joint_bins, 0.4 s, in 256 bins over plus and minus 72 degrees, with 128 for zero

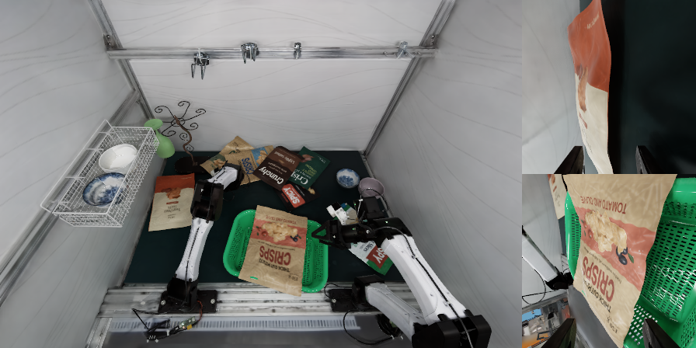R joints 6 53 44 -60 -50 22, 162 -156 183, 14 78 -61, -3 -61 -79, 51. L joints -17 154 125 -85 -63 -32, 464 329 36, 7 91 -41, 6 -41 -91, 41. Camera -132 50 885, 64 -1 -77, -1 -100 0

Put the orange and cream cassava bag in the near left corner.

128 128 128 128 128 128 154 128 128 128 128 128 128 116
